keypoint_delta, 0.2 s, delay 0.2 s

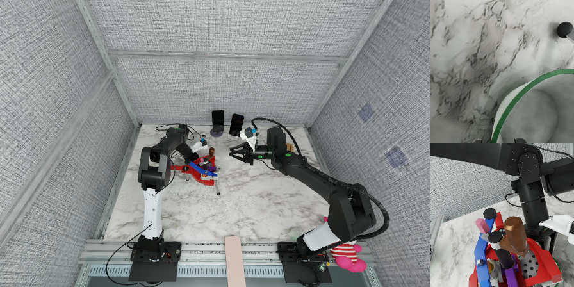R 89 621 440, -96 22 15, 21 26 94, 24. L -79 838 517, 48 87 -8, 52 -36 -77, 22. Camera 882, 2 79 62, 100 -2 0

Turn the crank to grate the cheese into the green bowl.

R500500500500500500500500500 L487468508505498503500500510
